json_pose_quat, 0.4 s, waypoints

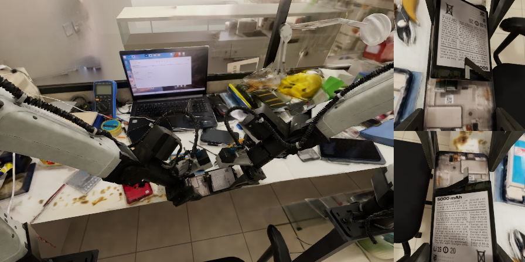R 164 -58 29, 1 65 -76, 99 11 11, 59. L 158 47 17, 6 -67 -74, -99 -11 1, 71. Camera -126 87 488, 74 -12 -67, -16 -99 0
{"right": {"position": [0.164, -0.058, 0.029], "rotation": [0.223, -0.612, -0.710, -0.269], "gripper": 0.059}, "left": {"position": [0.158, 0.047, 0.017], "rotation": [0.246, 0.696, -0.621, 0.264], "gripper": 0.071}}

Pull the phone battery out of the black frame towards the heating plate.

{"right": {"position": [0.168, -0.053, 0.051], "rotation": [0.232, -0.603, -0.707, -0.288], "gripper": 0.049}, "left": {"position": [0.160, 0.048, 0.018], "rotation": [0.242, 0.697, -0.620, 0.267], "gripper": 0.054}}
